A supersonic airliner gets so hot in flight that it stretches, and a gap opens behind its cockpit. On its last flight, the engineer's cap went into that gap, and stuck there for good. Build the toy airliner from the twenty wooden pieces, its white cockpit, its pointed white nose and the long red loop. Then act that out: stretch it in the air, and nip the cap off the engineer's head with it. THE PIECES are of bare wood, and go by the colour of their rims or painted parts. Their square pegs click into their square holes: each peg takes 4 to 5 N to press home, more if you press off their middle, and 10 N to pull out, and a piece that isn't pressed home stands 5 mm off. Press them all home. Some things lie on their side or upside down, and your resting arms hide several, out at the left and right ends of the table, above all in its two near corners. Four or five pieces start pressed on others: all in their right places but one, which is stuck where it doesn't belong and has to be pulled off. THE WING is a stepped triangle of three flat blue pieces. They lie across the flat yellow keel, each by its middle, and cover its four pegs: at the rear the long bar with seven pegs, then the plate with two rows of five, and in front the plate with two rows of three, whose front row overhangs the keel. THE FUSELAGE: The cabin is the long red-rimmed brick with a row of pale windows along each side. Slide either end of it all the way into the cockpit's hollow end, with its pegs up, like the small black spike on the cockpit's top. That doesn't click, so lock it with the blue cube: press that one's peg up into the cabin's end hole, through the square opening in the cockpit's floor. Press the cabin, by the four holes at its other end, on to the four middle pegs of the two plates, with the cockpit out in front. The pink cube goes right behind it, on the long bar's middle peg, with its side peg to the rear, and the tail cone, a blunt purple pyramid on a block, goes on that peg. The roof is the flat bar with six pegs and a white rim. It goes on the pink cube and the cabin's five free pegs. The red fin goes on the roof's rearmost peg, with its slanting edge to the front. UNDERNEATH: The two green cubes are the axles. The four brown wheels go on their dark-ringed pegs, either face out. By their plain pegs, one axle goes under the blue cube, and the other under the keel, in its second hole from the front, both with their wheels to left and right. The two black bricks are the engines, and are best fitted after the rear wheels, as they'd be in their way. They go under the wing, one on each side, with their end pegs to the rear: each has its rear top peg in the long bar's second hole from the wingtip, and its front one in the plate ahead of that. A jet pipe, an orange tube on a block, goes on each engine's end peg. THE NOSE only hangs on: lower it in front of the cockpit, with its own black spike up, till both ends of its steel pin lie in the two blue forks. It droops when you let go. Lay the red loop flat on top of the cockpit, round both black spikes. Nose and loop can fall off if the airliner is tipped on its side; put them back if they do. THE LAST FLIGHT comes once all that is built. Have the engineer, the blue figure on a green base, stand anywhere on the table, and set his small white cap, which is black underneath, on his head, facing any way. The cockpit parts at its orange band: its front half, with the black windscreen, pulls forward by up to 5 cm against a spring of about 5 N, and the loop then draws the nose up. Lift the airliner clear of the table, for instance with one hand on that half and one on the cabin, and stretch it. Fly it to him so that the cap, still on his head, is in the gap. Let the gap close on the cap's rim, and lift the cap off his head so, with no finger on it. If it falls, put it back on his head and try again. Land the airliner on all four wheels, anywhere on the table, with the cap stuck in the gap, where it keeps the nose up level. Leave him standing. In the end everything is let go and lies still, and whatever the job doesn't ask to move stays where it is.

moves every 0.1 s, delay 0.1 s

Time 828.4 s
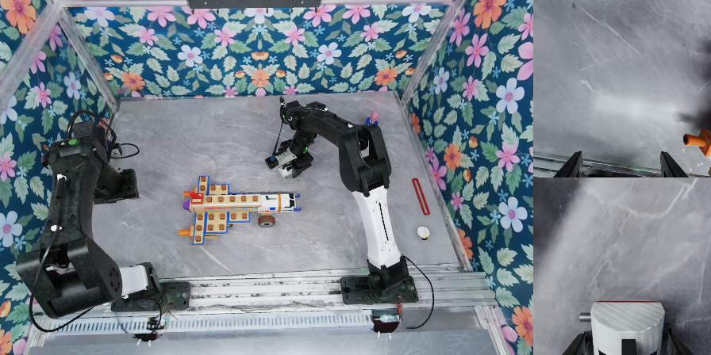C559 R521721389479597486447500585059 L408681344497599513598500520054

R500498501
R500498501
hold
R500498501501500500460
R500498501501500500460
R500498501501500500461
R500498501501500500463
R500498501501500500463
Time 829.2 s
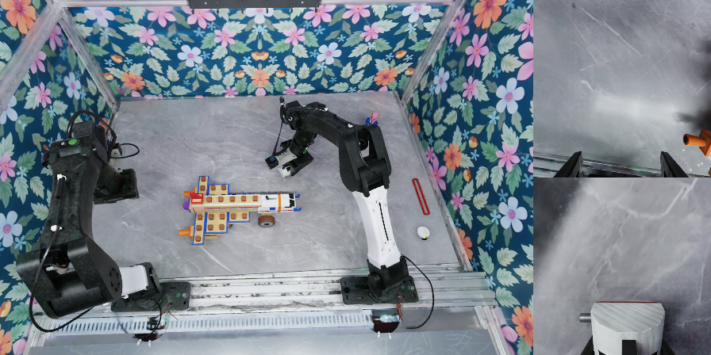C559 R521721389479597486447500585038 L408681344497599513598500520054

R500498501501500499463
R500498501
R501498501
R501498501
R501498501
R501498501
R501498501
R501498501
R501498501
R500485504503501501490
R498473507505501502490
R498463507505501502490
R499455506504502501490
R500450494502503501490
R502449481500505500490
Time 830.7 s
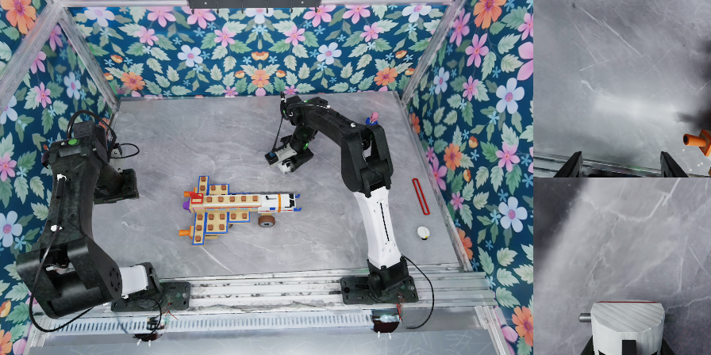C559 R521715391478597489448498585038 L408681344497599513598500520054

R503448467499509501490
R501449459500513503490
R501459455500515503490
R501467457500516504490
R500474462501517505490
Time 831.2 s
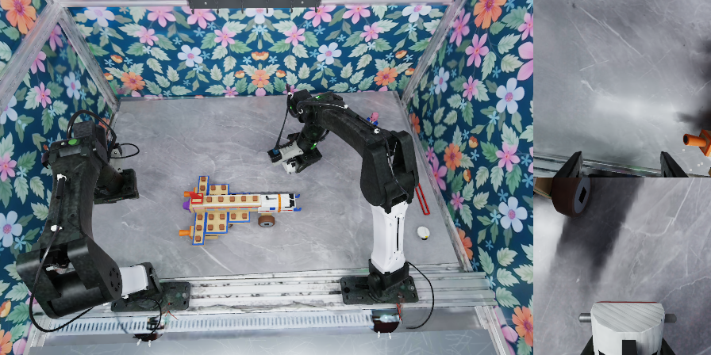C559 R524697377476597492460497591038 L408681344497599513598500520054

R497483478501512505490
R497483478501512505490
R497482474501513505490
R500480464500514506490
R500477463501515506490
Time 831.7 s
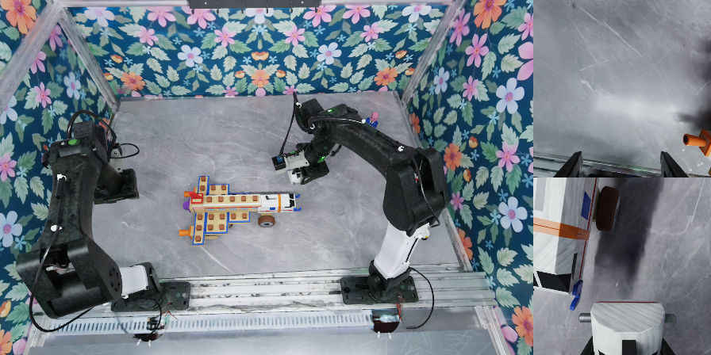C559 R527692364474597496476498597038 L408681344497599513598500520054

R499480468501514507490
R498486473500513506490
R496492484500509505490
R497499490499507504490
R498503494499505503490
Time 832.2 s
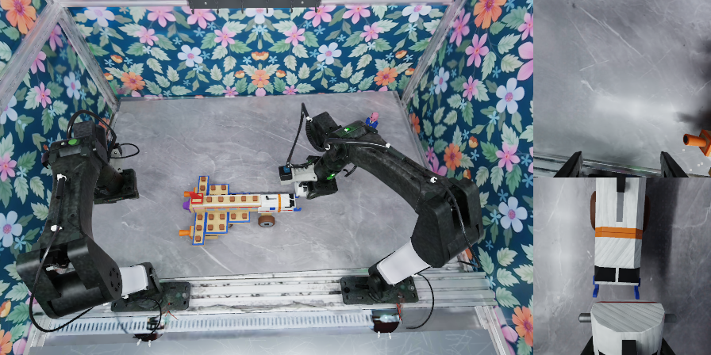C559 R530687351471596500491498600038 L408681344497599513598500520054

R499505494499504502490
R498503495500503502490
R497500498501503502490
R496501500502501502490
R495502501502500503490
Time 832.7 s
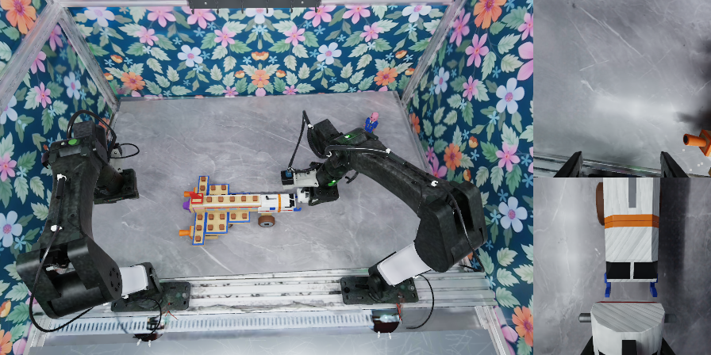C559 R531691348473596498497502600038 L408681344497599513598500520054

R495503502502500503490
R494501503503500503490
R494499504503500503490
R494498504503499503490
R494497503503499503490
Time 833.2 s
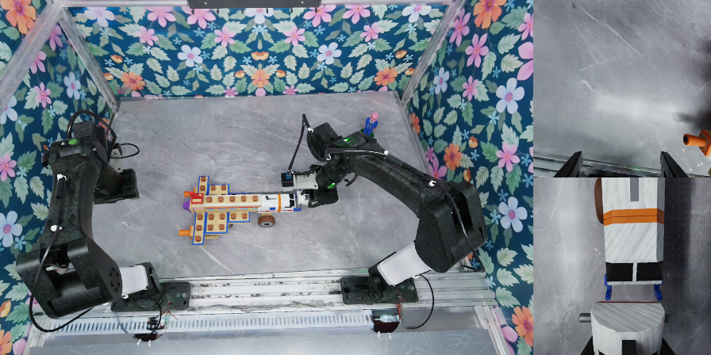C559 R532693348473596498498502600038 L408681344497599513598500520054

R494497503503499503490
R494497502502499502490
R494496502502499502490
R494495502502499502490
R495495503502499502490
R495495503502499502490
R495495503502499502490
R495496503502499502490
R495495503502499502490
R495495503502499502490
R495496503502499502490
R495496503502499502490
R495496503502499502490
R495496503502499502490
R495496503502499502490
R496496503502499502490
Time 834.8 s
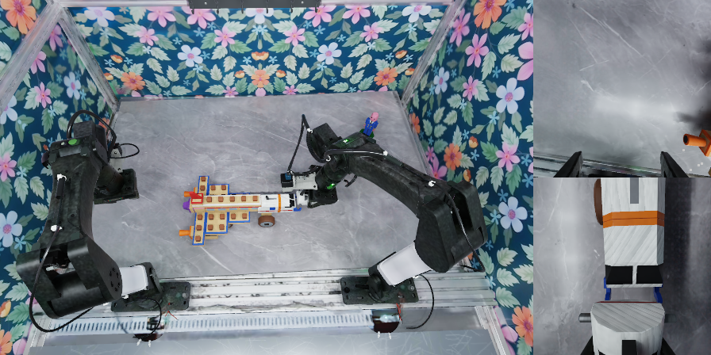C559 R531693348472596498498502600038 L408681344497599513598500520054

R496496503502499502490
R497496502
R497496502
R498496501
R498496501
R498496501
R498496501
R498496501
R498496501
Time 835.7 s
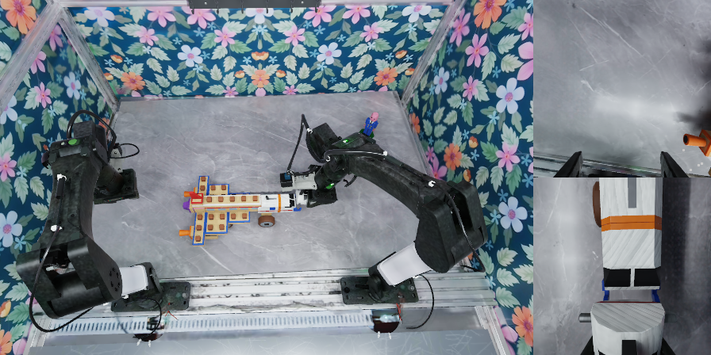C559 R531693348472596499498501600038 L408681344497599513598500520054

R498497501
R498498501
R499499501
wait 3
R501502502
R502504504501498500490
R502506504
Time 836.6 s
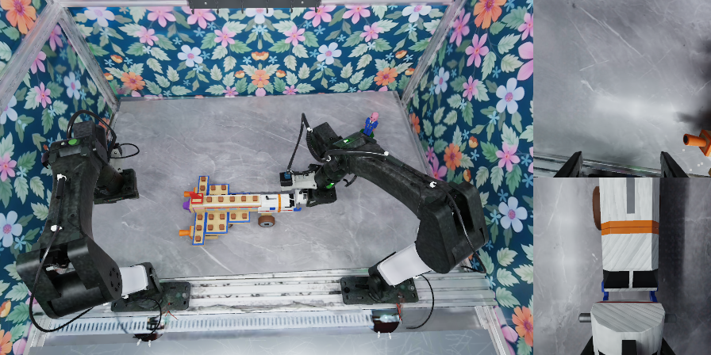C559 R530693348471596499497500600038 L408681344497599513598500520054

R503506503
R503506502
R503506500
R503507500
R503507500
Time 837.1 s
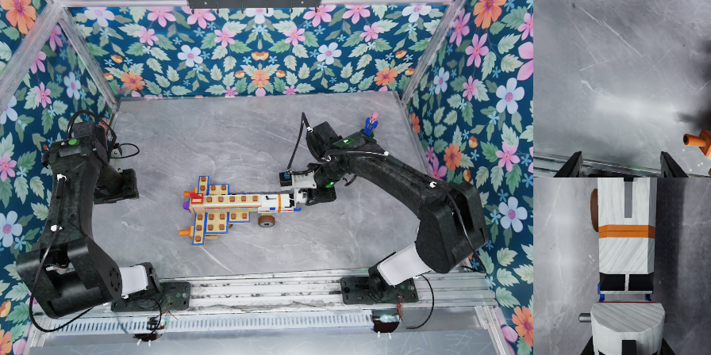C559 R530692349470595501495498600038 L408681344497599513598500520054

R503507500
R503507499
R504507499
R504507499
R504507499
R504507499
R504507499
R503507498
R502506498
R501505498
R501503498
R501503498
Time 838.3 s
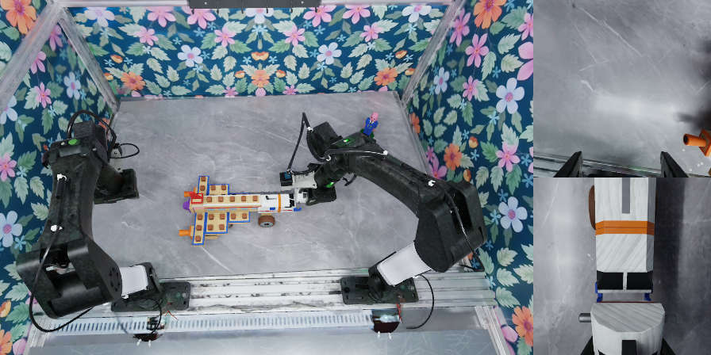C559 R530693349470595500495498600038 L408681344497599513598500520054

R501503498
R501503498
R501503498
R501503498
R501503498
R501502499
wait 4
R501505500
R501509501
R502512501
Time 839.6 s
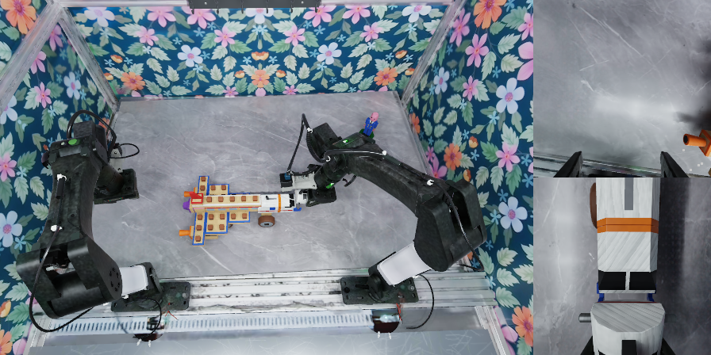C559 R530695349471596499495499600038 L408681344497599513598500520054

R501508502
R499506503
R498506503
R499505503
R499506502
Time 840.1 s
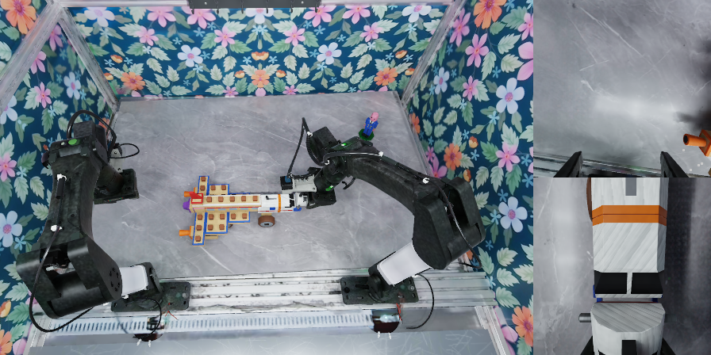C559 R531698349471596499495500600038 L408681344497599513598500520054

R499505502
R499505502
R500504501
R499502501
R500501501
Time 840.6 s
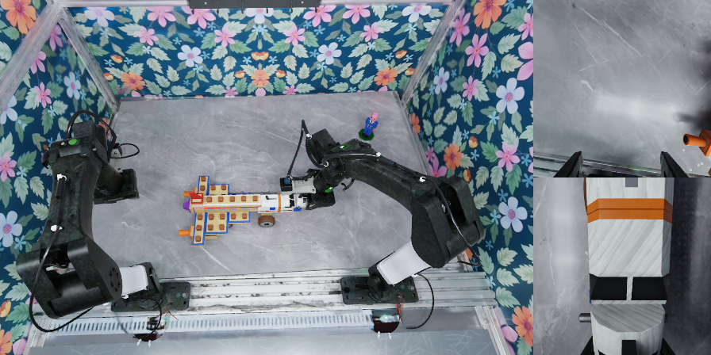C559 R531700349471596499495500600038 L408681344497599513598500520054

hold
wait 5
R500502500499500500490
R500505499498500499490
R500507499497500498490
R500508498497500498490
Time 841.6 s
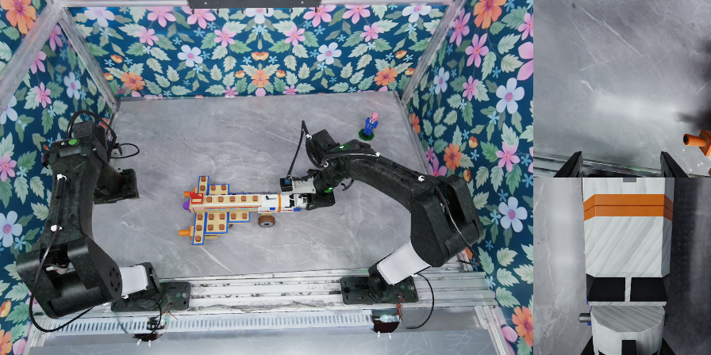C559 R531701349471596498495500600038 L408681344497599513598500520054

R500508498497500498490
R500507498497500498490
R501508498497500498490
R501508498497500498490
R502507498497500498490
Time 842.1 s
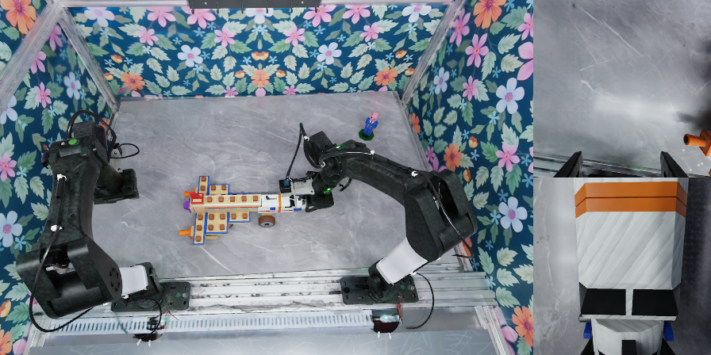C559 R531704349472596495495504600038 L408681344497599513598500520054

R502505498498500498490
R502499499500500499490
R501493500502500500490
R501493500
R501494500
R501494500
R501494500
R501494500
R501494500
R501494500
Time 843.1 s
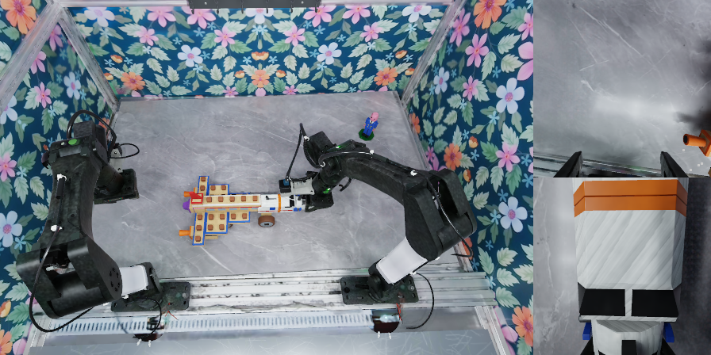C559 R531704349472596495495504600038 L408681344497599513598500520054

R501496500
R501497500
R501498500
R501498500
R501498500
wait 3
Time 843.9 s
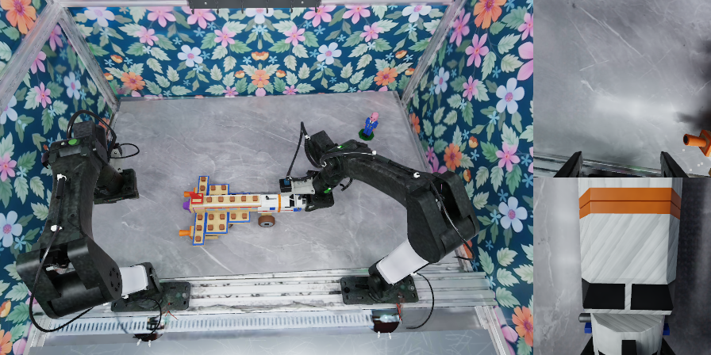C559 R531702349471596496495502600038 L408681344497599513598500520054

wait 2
R500501500502501501490
R499503500503502502490
R500505499502502502490
R499506500
R499507501
R498508501
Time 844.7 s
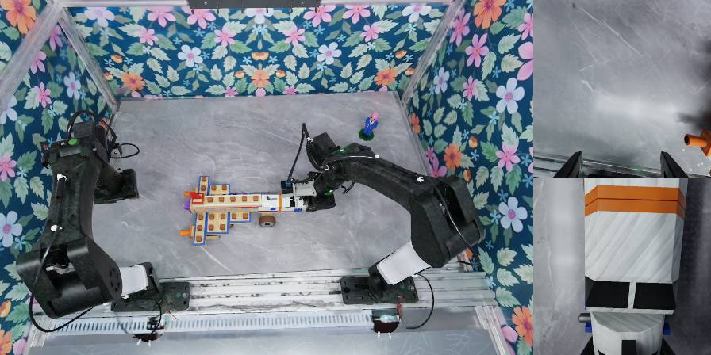C559 R531703349470596499495500600038 L408681344497599513598500520054

R498508501
R499509501
R500509501
R500509501
R500508501
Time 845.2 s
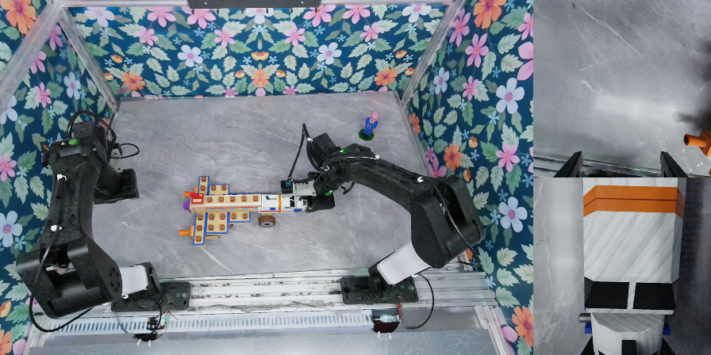C559 R531703349470595499496500600038 L408681344497599513598500520054

R500508501
R499508501
R499508501
R500508501
R500508501
R500505500
R500502499499503500490
R500504499499503500490
R500505500
R500507500
R500508500
R500509500
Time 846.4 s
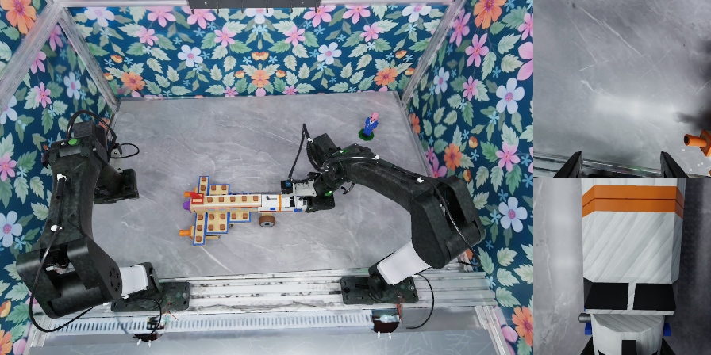C559 R531703348469595499497500600038 L408681344497599513598500520054

R500510500
R500510500
R500509500
R500509500
R501508500
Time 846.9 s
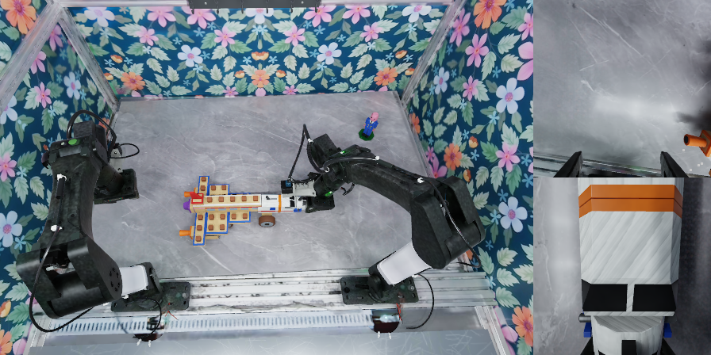C559 R531703349469595499498500600038 L408681344497599513598500520054

R501508500
R501508500
R500508500
R500508500
R500504500500500499522
R500500500500500500522
R501499501500500500520
R500499500
R500499500
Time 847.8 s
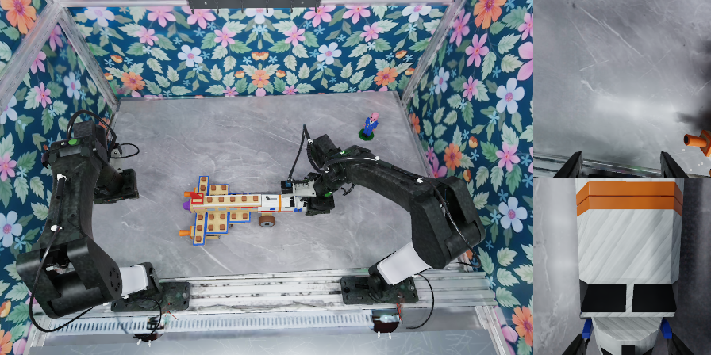C559 R531704349469595500498500600059 L408681344497599513598500520054

hold
R501490503502500501500
R501480505504499502500
R503471504504499503500
R505464504503499503500
R512461503501501502500
R518460500499502501500
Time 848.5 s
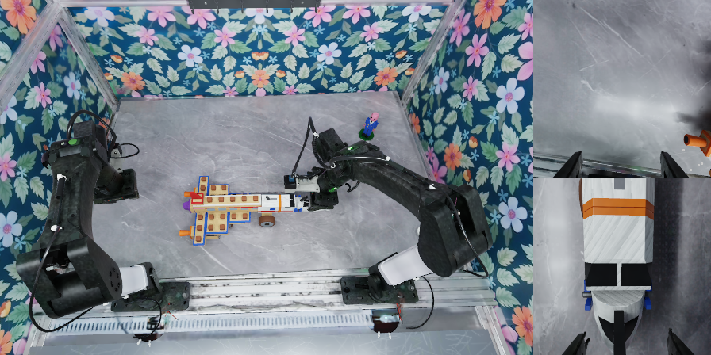C559 R532696350467594504498495600059 L408681344497599513598500520054

R527468501497507501482
R534475501497510501482
R538490502496514500490
R539499504497516500500
R530502504498514500500
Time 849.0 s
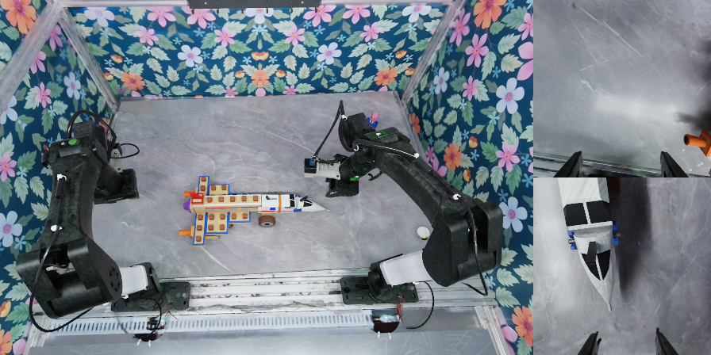C559 R546686354469595509514495599042 L408681344497599513598500520054

R532507502498515500500
R535510501498517500500
R532509502498516500500
R533509503500517500500
R535509503500519499500
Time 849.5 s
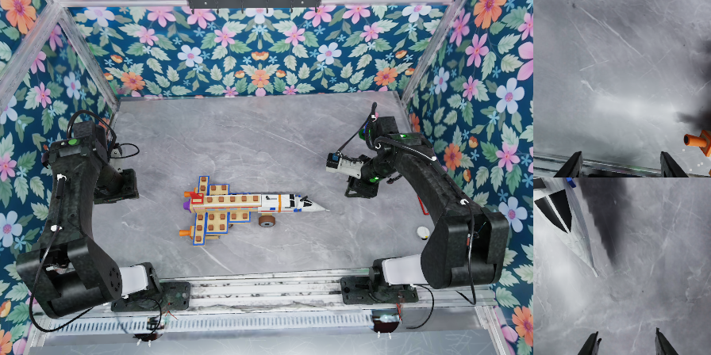C559 R560689355472595513535497594042 L408681344497599513598500520054

R531509501500517499500
R535509501500519499500
R536509499500520499500
R532508498500517499500
R532512499499518500500
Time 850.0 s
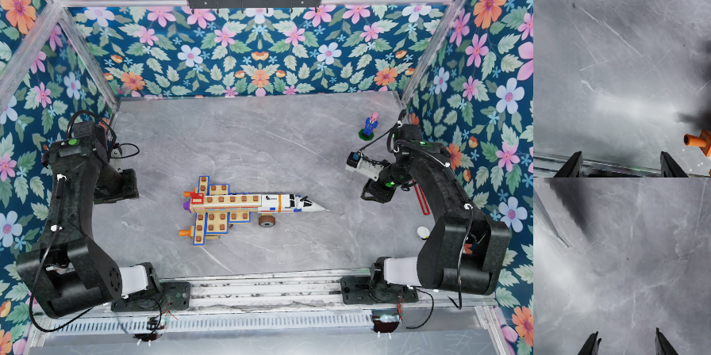C559 R574693354478596518556498583042 L408681344497599513598500520054

R533516501497519500500
R528516501496517501500
R531511507498518500500
R534506513500519500500
R532503513501517499500
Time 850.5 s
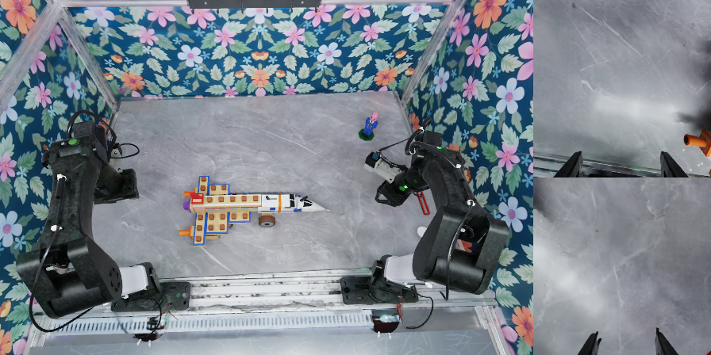C559 R587697354482596520573499568042 L408681344497599513598500520054

R537504515501519499500
R540503516501520499500
R536503515501518499500
R538504513501518499500
R540505511501519499500
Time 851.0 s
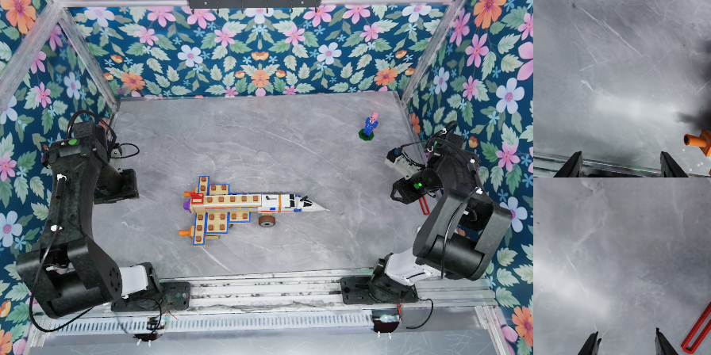C559 R600699357488597522587500550042 L408681344497599513598500520054

R537504510501517499500
R540506507501519499500
R541506506501519499500
R539506505501518499500
R539507504501517498500
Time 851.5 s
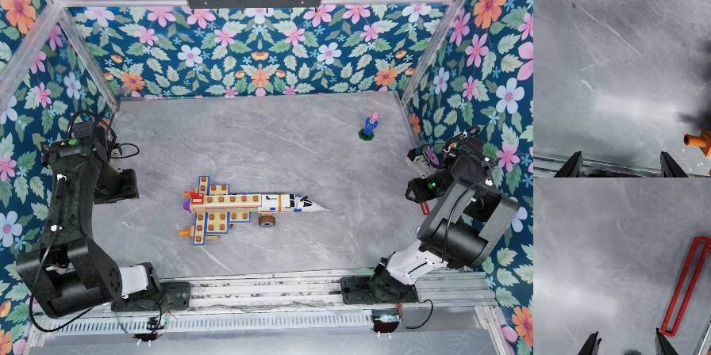C559 R614702358493597524596500529042 L408681344497599513598500520054

R535507504502516498500
R533507503502515498500
R528505504502512499500
R522507504501510500500
R517508504501508500500
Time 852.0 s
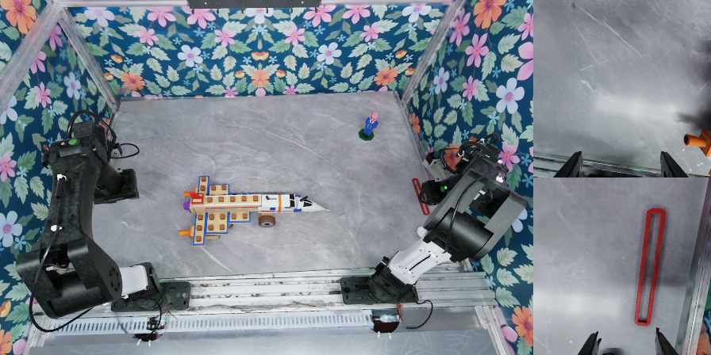C559 R624705356498597524599499512042 L408681344497599513598500520054

R513510503501507501500
R511509502500506501500
R509510503500505501500
R507512503500504501500
R507511504500504500500
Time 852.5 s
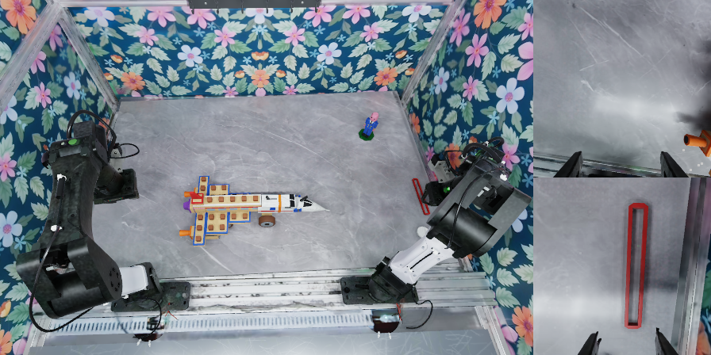C559 R627708357499597525600499507042 L408681344497599513598500520054

R506511503500503500500
R504511502
R503511501
R502510501
R502509500
